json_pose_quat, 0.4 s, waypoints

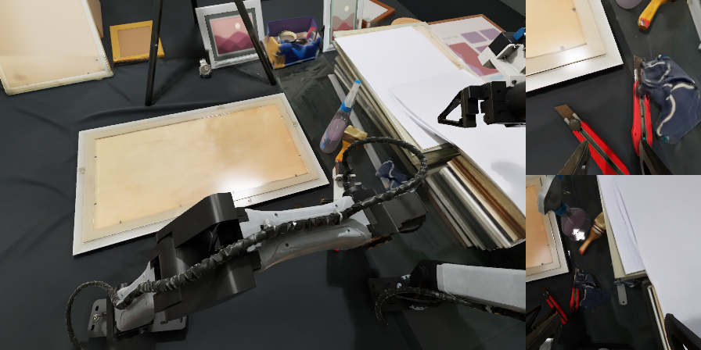R 279 -350 312, 44 2 -90, 1 -100 -2, 93. L 195 -145 93, 54 -12 -84, -8 -99 9, 46. Camera -2 71 635, 48 -8 -88, -7 -100 5
{"right": {"position": [0.279, -0.350, 0.312], "rotation": [0.011, -0.974, 0.000, -0.228], "gripper": 0.093}, "left": {"position": [0.195, -0.145, 0.093], "rotation": [0.054, 0.958, -0.024, 0.282], "gripper": 0.046}}

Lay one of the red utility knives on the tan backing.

{"left": {"position": [0.189, -0.189, 0.068], "rotation": [0.034, 0.954, -0.018, 0.297], "gripper": 0.045}}
